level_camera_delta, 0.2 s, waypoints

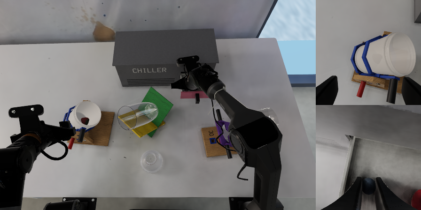R 96 768 470, -8 91 40, 99 1 17, 14. L -338 598 229, -11 77 63, 99 4 13, 76. Camera 852, -4 90 44, 100 4 0

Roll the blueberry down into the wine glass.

R500486492500500500498
